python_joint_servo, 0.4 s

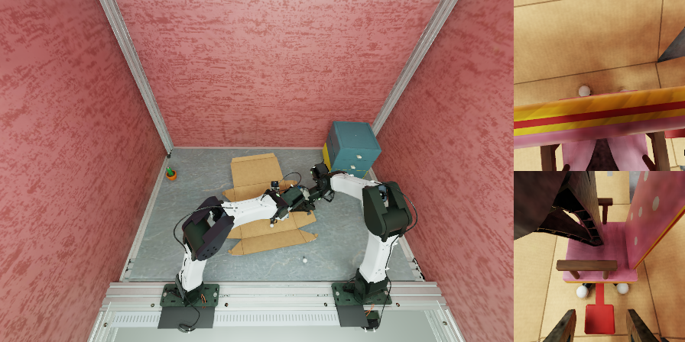R joints 15 112 72 -41 -52 -80, 327 -81 77, -12 77 -63, 99 16 1, 43. L joints -54 111 80 -41 -26 -52, 305 -1 80, 50 2 -86, 3 -100 -1, 0. Camera -130 85 869, 64 -2 -77, -1 -100 2
right.servo_j([0.266, 1.958, 1.261, -0.717, -0.901, -1.397])
right.gripper.move(0.043)
left.servo_j([-0.950, 1.941, 1.404, -0.721, -0.448, -0.912])
left.gripper.move(0.000)

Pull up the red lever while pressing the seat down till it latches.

right.servo_j([0.221, 1.971, 1.302, -0.825, -0.919, -1.480])
right.gripper.move(0.044)
left.servo_j([-0.945, 1.982, 1.368, -0.726, -0.398, -0.903])
